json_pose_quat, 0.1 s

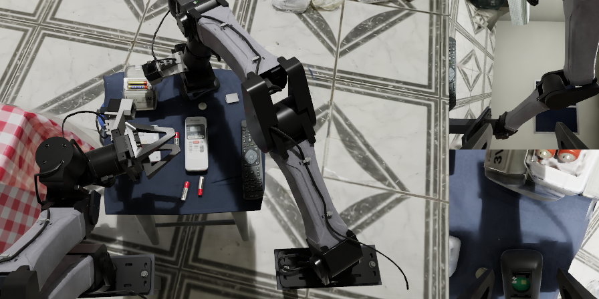R 429 49 27, -4 27 -96, 95 30 5, 68. L 216 67 184, 30 -96 -1, 2 0 100, 66. Camera -43 -28 814, 36 0 -93, -4 -100 -1
{"right": {"position": [0.429, 0.049, 0.027], "rotation": [0.097, -0.584, -0.800, -0.100], "gripper": 0.068}, "left": {"position": [0.216, 0.067, 0.184], "rotation": [0.696, 0.702, 0.114, 0.098], "gripper": 0.066}}

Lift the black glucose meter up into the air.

{"right": {"position": [0.428, 0.049, 0.021], "rotation": [0.097, -0.584, -0.800, -0.099]}}
